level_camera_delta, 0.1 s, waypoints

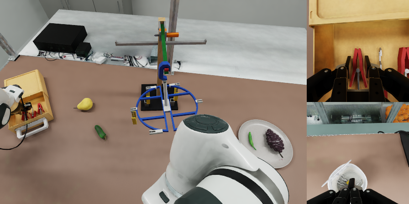R 39 542 -42, -12 87 -48, -98 -4 19, 0. L -746 808 494, -30 90 30, 87 13 48, 28. Camera 839, 0 82 57, 100 0 0

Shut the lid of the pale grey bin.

R524509472503502495499 L500500501502500500501
